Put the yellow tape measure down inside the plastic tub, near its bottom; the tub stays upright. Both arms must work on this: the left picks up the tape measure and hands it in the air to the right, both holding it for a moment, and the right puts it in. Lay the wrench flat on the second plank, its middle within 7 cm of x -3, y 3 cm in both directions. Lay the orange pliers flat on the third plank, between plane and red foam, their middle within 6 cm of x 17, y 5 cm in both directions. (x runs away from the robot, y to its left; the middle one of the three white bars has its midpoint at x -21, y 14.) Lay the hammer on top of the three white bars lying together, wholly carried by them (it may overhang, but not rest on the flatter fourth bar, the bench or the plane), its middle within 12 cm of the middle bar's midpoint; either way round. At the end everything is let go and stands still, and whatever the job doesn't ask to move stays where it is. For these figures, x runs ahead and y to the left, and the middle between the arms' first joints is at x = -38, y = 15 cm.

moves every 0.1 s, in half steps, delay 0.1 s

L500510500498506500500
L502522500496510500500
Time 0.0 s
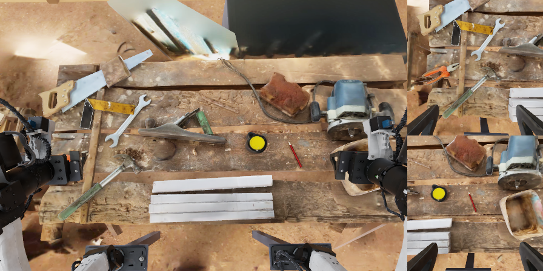C574 R590653282501588548600501497094 L410652284496587549600503502094

L504552498490526501500
L506572500488540501500
L508602499484558503500
L510618503484574503500
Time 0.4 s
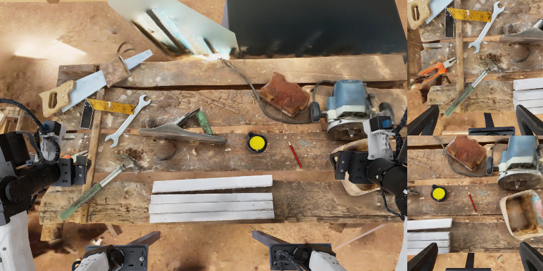C574 R590653282501588548600501497094 L410664282501592538599504487094

L514638505482586505461
L513648509482594507461
L513644511486586507479
L511634511492578507500
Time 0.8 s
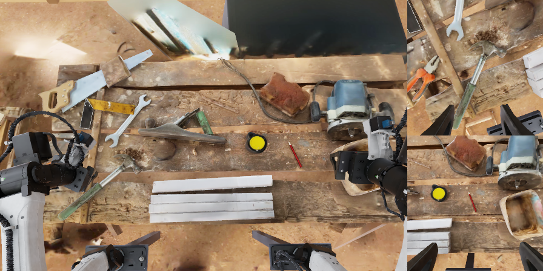C574 R590653282501588548600501497094 L411686280510597522589501454056

L511606513498560504500
L509586513502546504500
L509556515504530502500
L507538512504518502500
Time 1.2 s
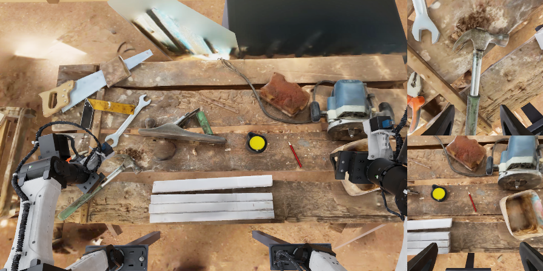C574 R590653282501588548600501497094 L412704280513598513573500432055

L507520508504510500500
L506512502502508500500
L506508498500506498500
L508506495
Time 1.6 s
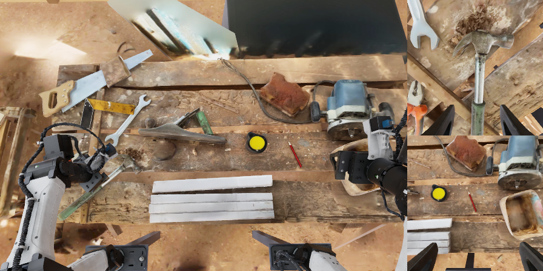C574 R590653282501588548600501497094 L412707281512598516570503429055

L508506493
L507506491496504496500
L508504493
L508502495
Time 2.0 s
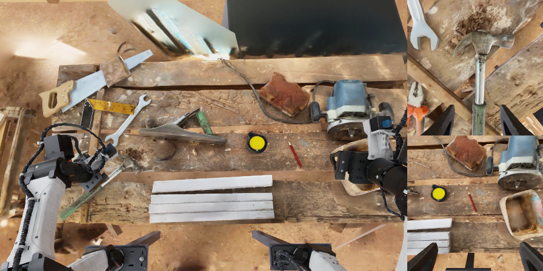C574 R590653282501588548600501497094 L412707282512598516569503428055

L508502495
L506502498
L504500498
L504500498
L504500498
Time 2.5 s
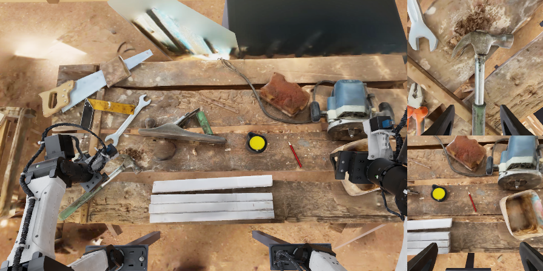C574 R590653282501588548600501497094 L412708282513598515568503427055

L504498498
L504498498
hold
hold
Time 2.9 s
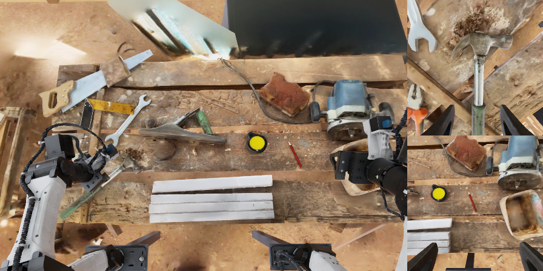C574 R590653282501588548600501497094 L413708282513598516568502427055

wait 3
L502508498
L502518500
L506542504
L509564507
L509578517
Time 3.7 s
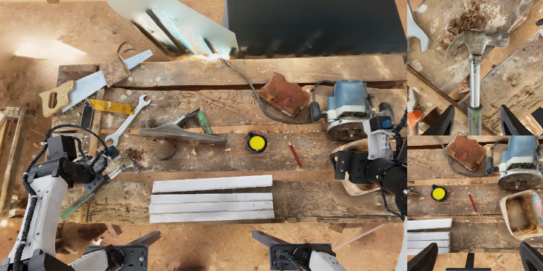C574 R590653282501588548600501497094 L414711280515598512568499426055

L506580528508496503500
L501570536512496505500
L497560536514496505500
L493540537516496505500
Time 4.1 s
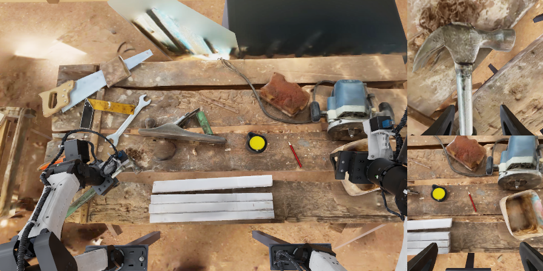C574 R590653282501588548600501497094 L417724279516598508567495426055

L490526533514496505500
L490514529514496505500
L492508523512496503500
L493506517508496503500
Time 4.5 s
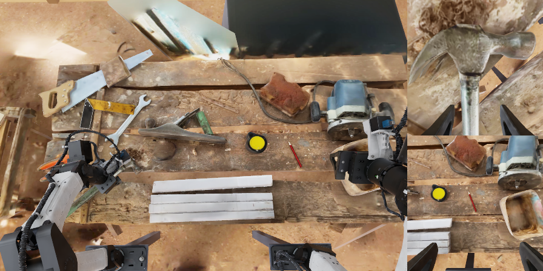C574 R590653282501588548600501497094 L416728281515598512567498426055

L493504517508496503500
L493504517508496503500
L495504514506496504500
L495502512506496504460
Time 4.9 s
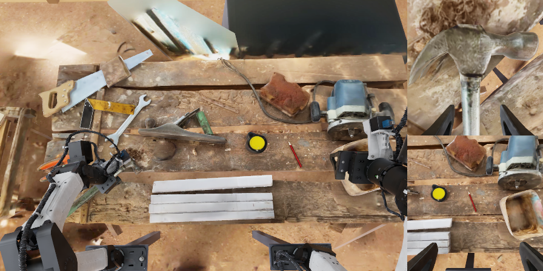C574 R590653282501588548600501497094 L416728281515598512567499426055

L495502508504498502460
L496502504502498502465
L498502498500500502481
L498502498498500502481
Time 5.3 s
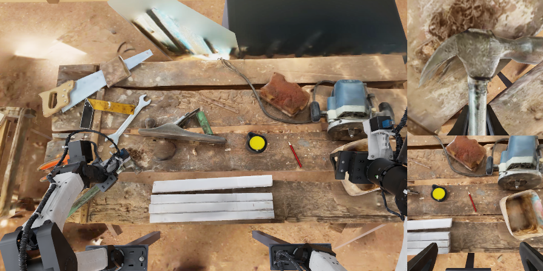C574 R590653282501588548600501497094 L416728283514598515568501427020

L498502498498500502481
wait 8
L496486504502498502490
L495470512506498502490
L495436518512498501490
L494402527518498501490
L498366524522498496490
L500336526526500494490
L523326518527504490490
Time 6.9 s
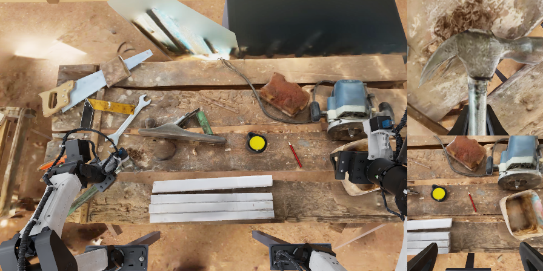C574 R590653282501588548600501497094 L416722283514598516568502427020

L546330503525508486490
L591356479519516483490
L626378467515524483490
L662406460513530483490
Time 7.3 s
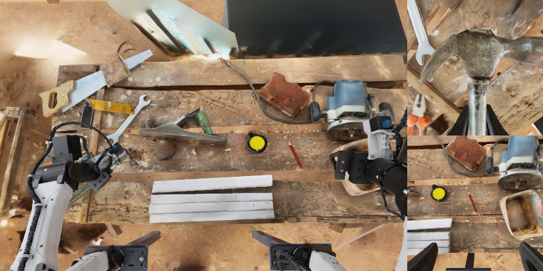C574 R590653282501588548600501497094 L424703282517596522563507423020

L673422459513532483490
L674434463513528483490
L670442465513526483490
L668446468513522485490
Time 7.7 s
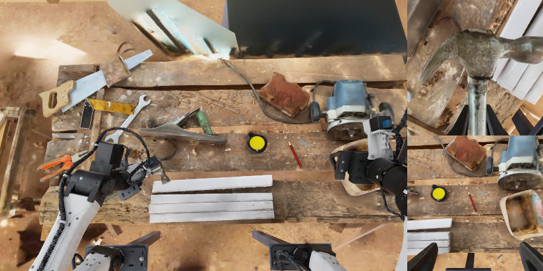C574 R590653282501588548600501497094 L450699274524596516546503411020

L669444476515522485490
L670442490517520485490
L673438503521518482490
L679434509522518478490
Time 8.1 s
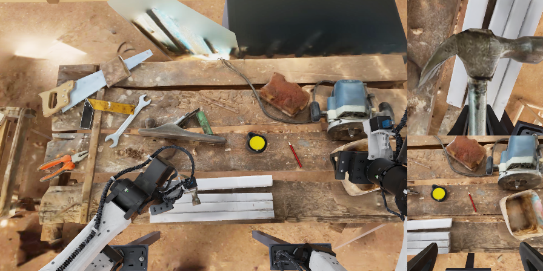C574 R590653282501588548600501497094 L474700262526596506527498404020

L687432504522520476490
L689438502520522474490
L689444500520522474490
L663466506518518475490
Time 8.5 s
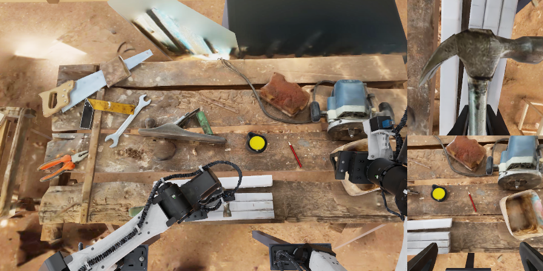C574 R590653282501588548600501497094 L503700255527596501509499400020

L643484512518514475490
L606504520516506475490
L584516528516502475490
L567510537518498473490
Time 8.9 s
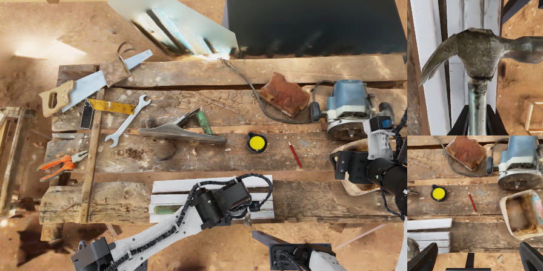C574 R590653282501588548600501497094 L516709252526596499502499400020

L557512536518498473490
L548508531514498477490
L546502531514500477490
L546490529514500477490
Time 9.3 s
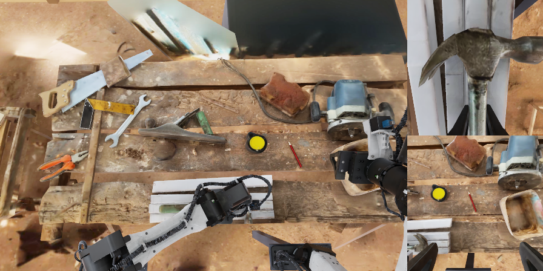C574 R590653282501588548600501497094 L517718253527596500502499400020

L544482529514500477490
L527492518509500489490
L511506509504500498490
L513506509
L513506511
L513506511
L513506511
L513506511
L513506511
L513506511
L513506511
L513498513506500498524
L513492517508500497524
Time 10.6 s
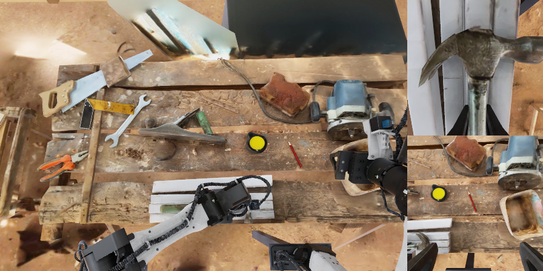C574 R590653282501588548600501497094 L517719253528596500502500400021

L513484517508500497520
L507468516508500497500
L510446523508500499500
L510426529508500499500
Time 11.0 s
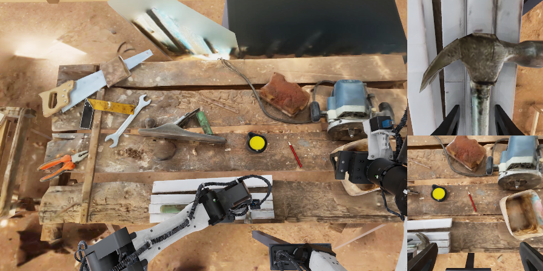C574 R590653282501588548600501497094 L518719254529596501502500400042

L514406549506498500500
L508402560504496502500
L511414589502492500500
L510430610500488498500
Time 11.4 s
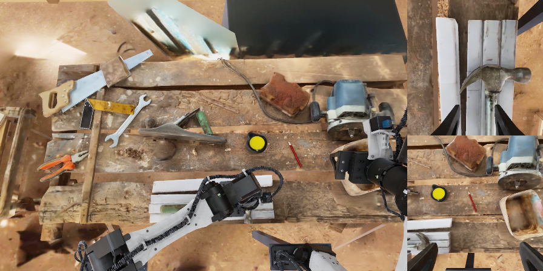C574 R590653282501588548600501497094 L526705261536593506504505400042

L517456621497486492540
L525472622497484486540
L533488622497484482533
L543494625498484476513
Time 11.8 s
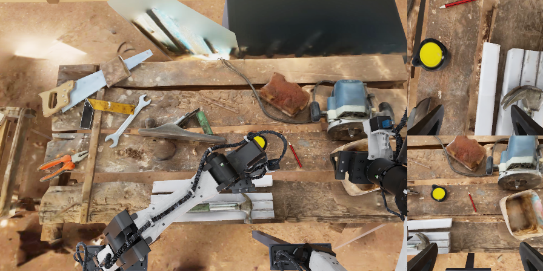C574 R590653282501588548600501497094 L533699283542590512515507401084

L547504619498486476507
L549510617500488474500
L545512597502492476500
L540512579504494478500
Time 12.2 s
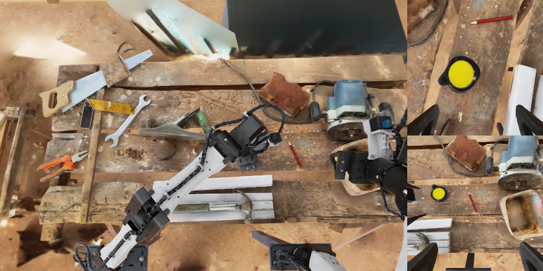C574 R590653282501588548600501497094 L540705301548586515523504403093

L528504554503498482500
L523494538503500484500
L514480529503500488500
L508472523503500488500
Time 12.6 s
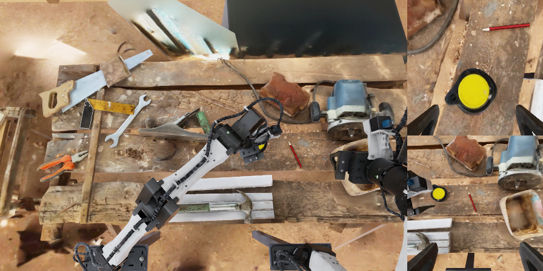C574 R590653282501588548600501497094 L544712308552584515524503403093

L504470522503498490500
L499472518503498492500
L499474518503498492500
L499474518503498492500
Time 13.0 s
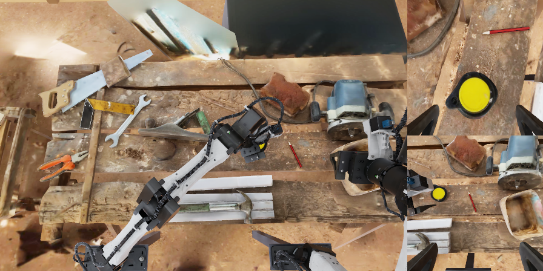C574 R590653282501588548600501497094 L545711308553583515524503403093

L499474516504498494500
L501476512502498494500
L502478506
L504486500
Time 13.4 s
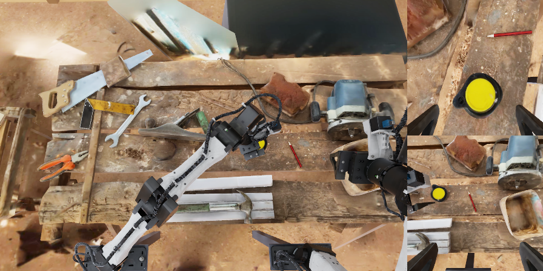C574 R590653282501588548600501497094 L544709311555582517525503403093

L502494496
L500496498
L500496498
L500496498
L500496498
L500496498
L500496498
L500496498
L500496498
L500496498
hold
L500496498
hold
L500496498
hold
L502506498
L504514500
L508536501500502502500
L514558503498502504500
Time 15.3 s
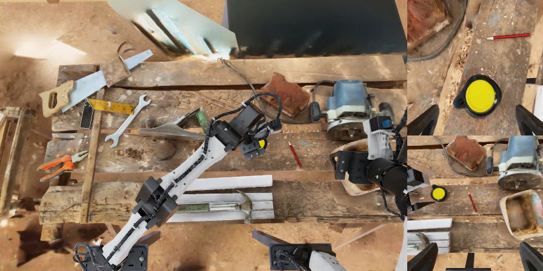C574 R590653282501588548600501497094 L545708311556581517525503403093

L518582505498502506500
L521606507496500506500
L519618507495500508500
L516614503495500508500
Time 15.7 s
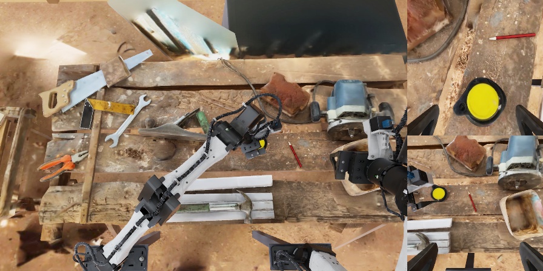C574 R590653282501588548600501497094 L546715312555582516525502403093

L512590501496500506500
L512566501
L510558501
L506560498
